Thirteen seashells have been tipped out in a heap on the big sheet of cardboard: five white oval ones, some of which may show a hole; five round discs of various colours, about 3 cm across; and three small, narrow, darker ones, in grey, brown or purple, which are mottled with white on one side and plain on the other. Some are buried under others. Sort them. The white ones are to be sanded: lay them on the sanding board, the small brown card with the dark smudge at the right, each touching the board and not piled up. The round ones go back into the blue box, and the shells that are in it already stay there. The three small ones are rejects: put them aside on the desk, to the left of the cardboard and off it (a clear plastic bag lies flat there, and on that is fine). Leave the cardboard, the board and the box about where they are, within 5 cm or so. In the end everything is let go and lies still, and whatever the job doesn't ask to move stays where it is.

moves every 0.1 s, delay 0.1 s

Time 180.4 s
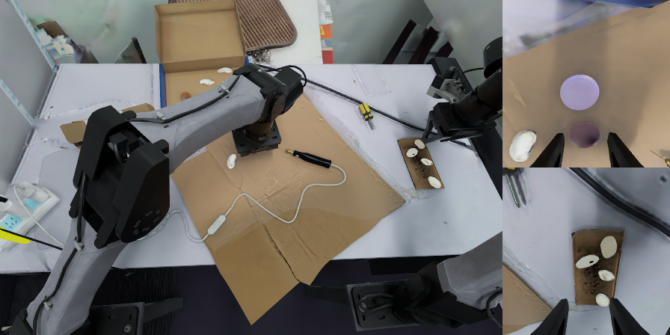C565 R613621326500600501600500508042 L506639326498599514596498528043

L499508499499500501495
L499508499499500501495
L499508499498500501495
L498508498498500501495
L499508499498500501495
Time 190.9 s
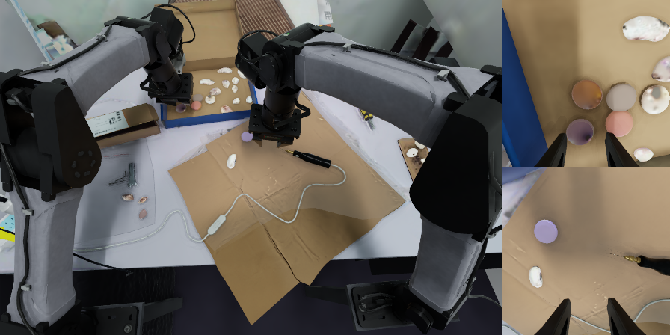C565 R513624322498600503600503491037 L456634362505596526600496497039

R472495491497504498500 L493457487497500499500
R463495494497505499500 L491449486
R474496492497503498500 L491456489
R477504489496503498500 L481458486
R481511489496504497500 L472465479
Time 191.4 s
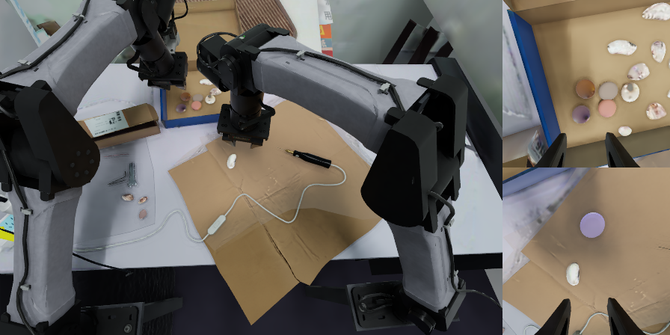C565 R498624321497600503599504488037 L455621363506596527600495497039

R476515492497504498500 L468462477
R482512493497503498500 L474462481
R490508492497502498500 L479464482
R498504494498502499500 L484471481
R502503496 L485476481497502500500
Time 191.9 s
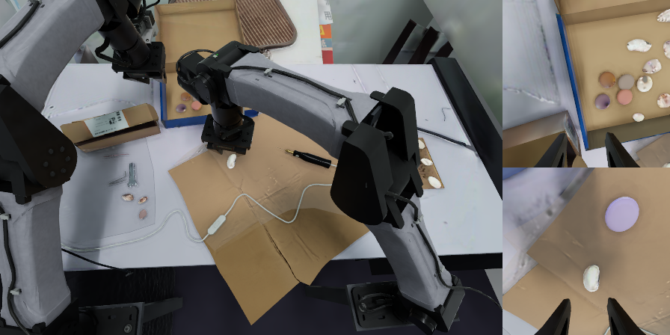C565 R491630319498600502599502485037 L445614360505596527600495498039

R502505497 L485476482497501500500
R501505498 L486476484
R499503499 L489475485
R499503500 L491472486
R499504499 L491471487
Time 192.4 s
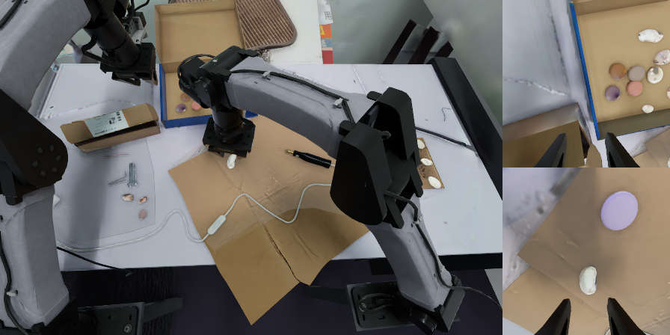C565 R492632319500600500599500484037 L440613357504597524600496498039

R498503500 L491472487
R498502500 L491474487
L494476487
L496478488
L498478488
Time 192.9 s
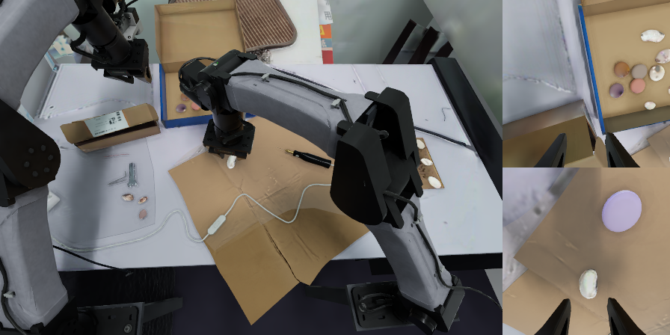C565 R492634319500600501599501484037 L438611357504597524600496497039

L499479489
L498479489
L498479489
L498481491
L499485495
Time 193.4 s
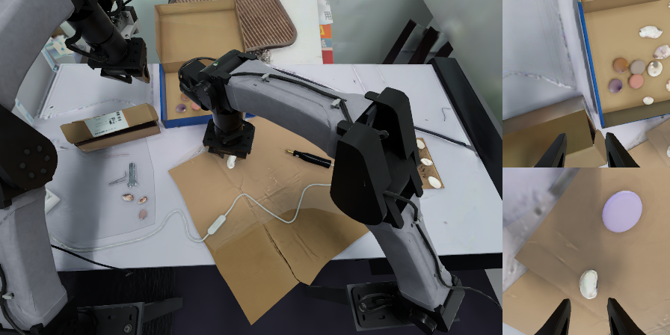C565 R492634319499600501599501483037 L438608355505597523600496497039

L500493498
hold
L501503501
L500503501
L500503502
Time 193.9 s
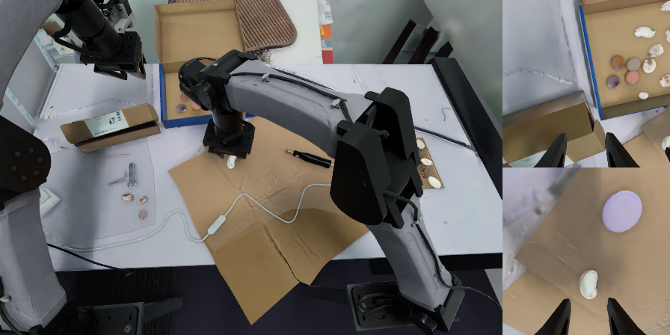C565 R492634319499600501599501483037 L437604353505597524600495497039

L500503502
L500503502
L500503502
L500503502
L500503501
L500503501
L500504500
L500504500
L500504500
L500504500
L500504500
L500503500
R501506499 L500503500
R501512499 L500503500
R500514500 L500503500
R497512503 L500503500
R495511504 L500503500
R496512504 L500503500
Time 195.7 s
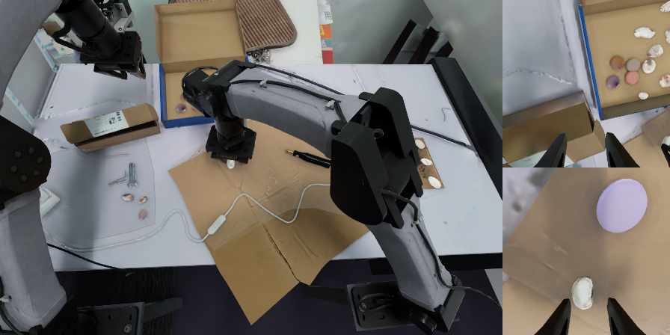C565 R493638318501600499599499483037 L437604353505597524600495497039

R496508503
R497506503
R497504503500499501495
R497504503500499501495
R497504503501499501495
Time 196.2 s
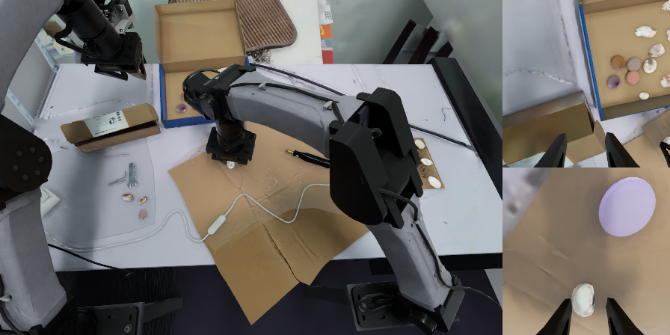C565 R493640318500600500599500483034 L437605353505597524600495497039

R496504502501499501495
R497504502501500501495
R498504502500500500495
R498504502500500500495
R498504502500500501495
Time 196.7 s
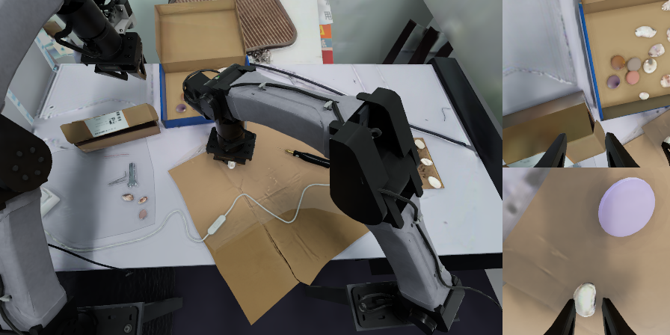C565 R493640318501600500599499483026 L437605353505597524600495497039

R498504502500500501495
R497504502500500501495
R497504502500499501495
R497504501500499501495
R497504502500500501495
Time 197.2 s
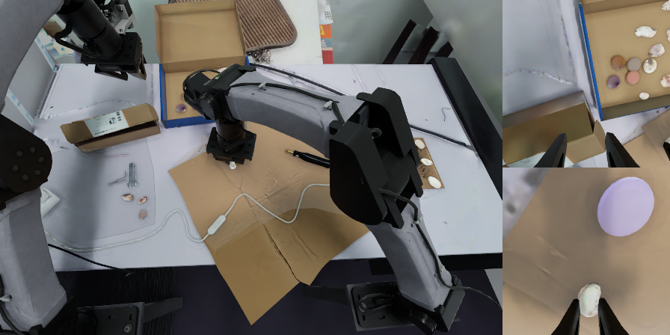C565 R493640318501600500599499483018 L437605353505597524600495497039

R497504502500500501495
R497504502500500501495
R497504501500499501508
R497498501
R497491501
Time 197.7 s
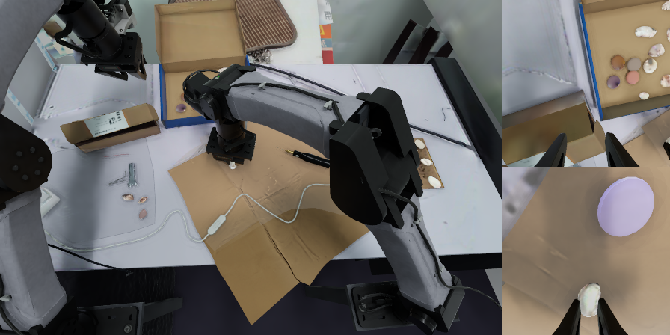C565 R493640318501600500599499483018 L437605353505597524600495497039

R497477502
R498461501
R502448499
R509443493498500496500
R515460488496500494500
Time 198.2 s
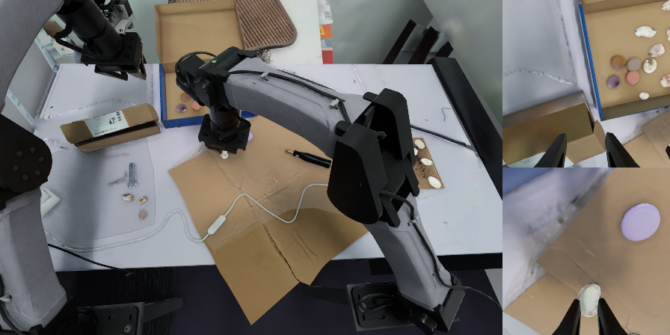C565 R488630322494600505598507483018 L437605353505597524600495497039

R519479485495500492500
R521494483493500491500
R518495485495500492500
R515495488496500494500
R514494489496500494500
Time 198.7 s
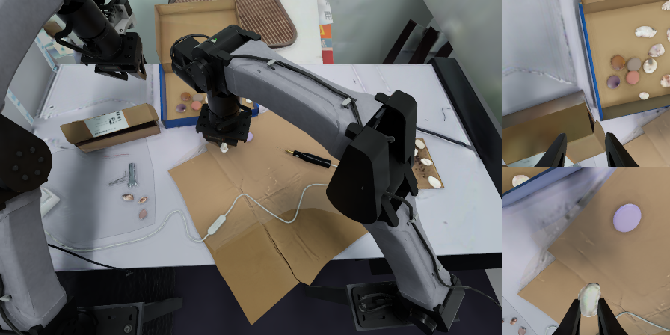C565 R489624321495600503598506483018 L437605353505597524600495497039

R512494490497500495500
R510494492498500496500
R506494496
R503494498
R501494500
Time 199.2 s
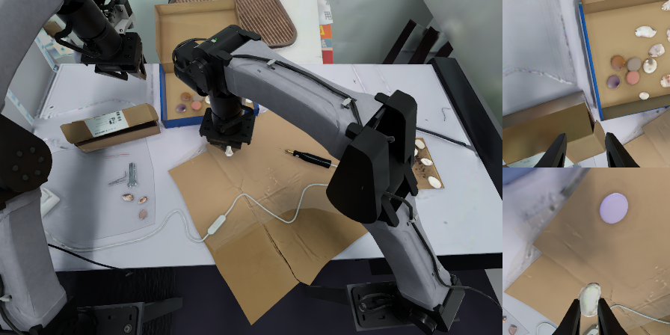C565 R492624319500600499599500483018 L437605353505597524600495497039

R500494501
R499494502
R499494502
R499494502
R499494502
R499495502
R499495502
R499495502
R499495502
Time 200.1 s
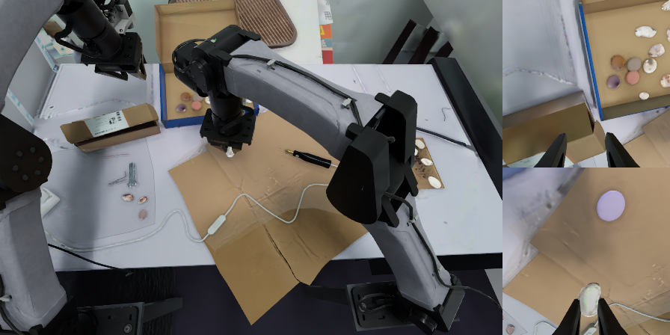C565 R492624318500600499599499484018 L437605353505597524600495497039

R499497502
hold
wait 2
R514500500 L508502498499501500508
R529501498500499500500 L516504495499503500508
R542502498500498500500 L522506493499503500500
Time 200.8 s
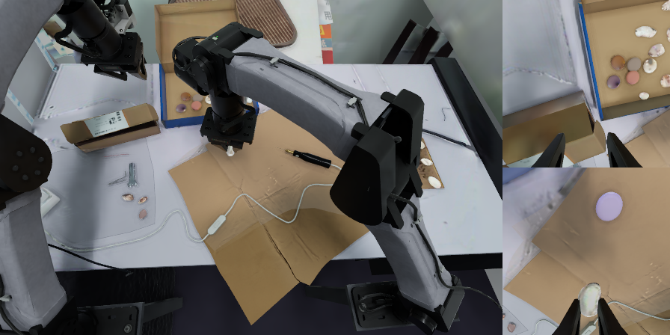C565 R494623317501600499599499484018 L437605353505597524600495497044

R532502506502498502500 L521506494
R532505511503498503500 L523501496502502500500
R533510509502496502500 L523496499504502500500
R541512504501496501500 L525496497504501500500
R530509506501496502500 L520489500505501500500
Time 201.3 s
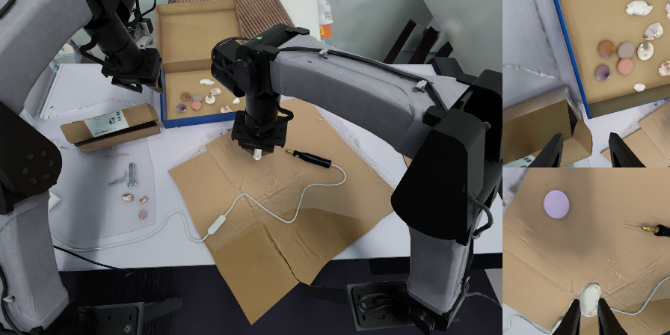C565 R510622315501600498599498485018 L446612350506598517600495491046

R530507506502496502500 L520488500506500500500
R532507505502496502500 L519487500506500500500
R541510501501496501500 L521489498506500501500
R534508504501496501500 L518487498506500500500
R534508505501496501500 L520487498506500500500
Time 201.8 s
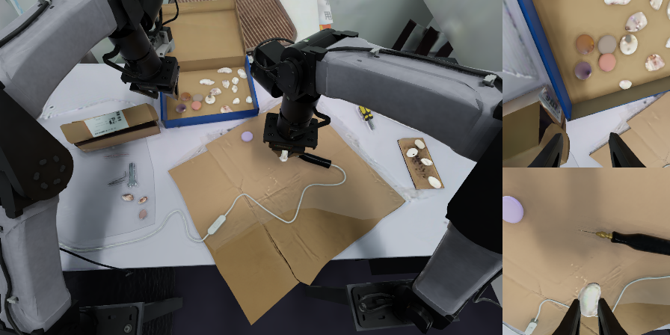C565 R524621315501600499599499486018 L454615348506599515599496487046

R535509503501495501500 L520485499506500500500
R543511500500495501500 L523485499507500500500
R533509501501496501500 L519485499506500500500
R532508502501495501500 L519487499506500500500
R534509501501495501500 L518487498506500500500
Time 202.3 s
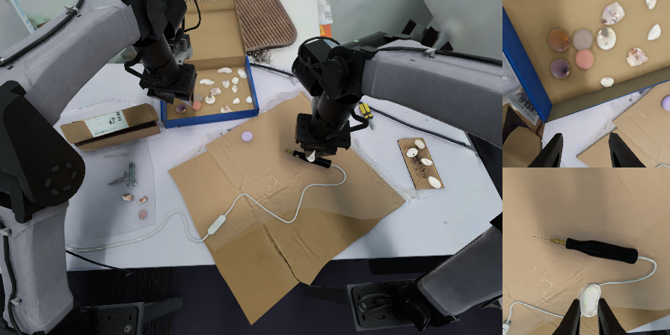C565 R539621315500600500599500488018 L463616346506599515599496483046

R542511499500495501500 L521489498505500501500
R536509501500496501500 L518489498505500500500
R534509501501495501500 L519490499505500500500
R535510500501494501500 L520492499505500500500
R543511497500495500500 L522494498504500500500
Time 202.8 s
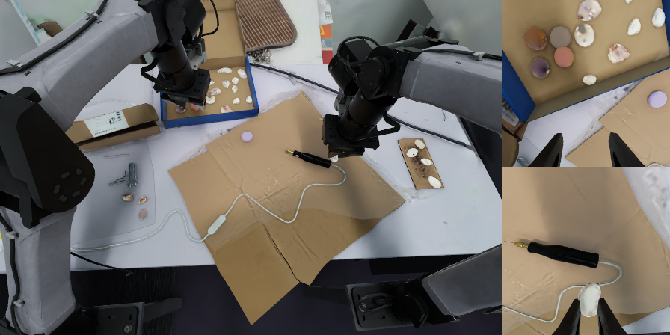C565 R553622315500600500600500491018 L470617343506599515598497480046

R533509499500496500500 L518494500504500500500
R532509499500494500500 L519497500504500500500
R534510499500494501500 L520499501504500501500
R543511497499494501500 L524501500503500501500
R536510498500495501500 L521501501503500501500
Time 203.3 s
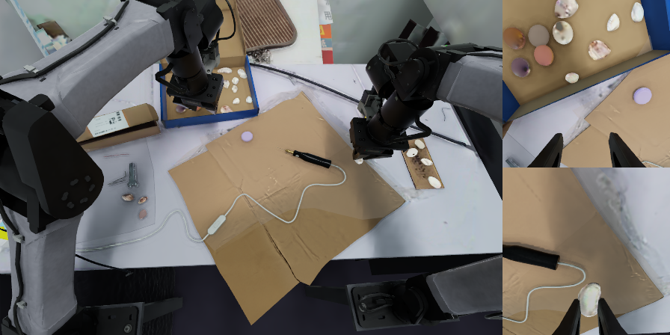C565 R568622314501600500600500493018 L478617341506599515597497477046

R533510497500494501500 L521502501503500501500
R534510497500493501500 L520503499502500501500
R542510497500494501500 L523503499502500501500
R533510498500495501500 L519502499
R531510497500494501500 L519503498502500501500
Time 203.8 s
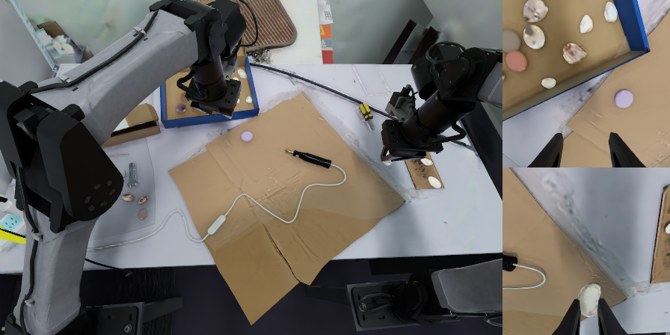C565 R584622314501600501600499494018 L487619340507598516596498473046

R533510496500493501500 L519503497502500501500
R541510496500494501500 L522503497502501501500
R535510496500495501500 L519502498
R533512498500494501500 L517507498501500501500
R535513500500493501500 L513511497500500502500
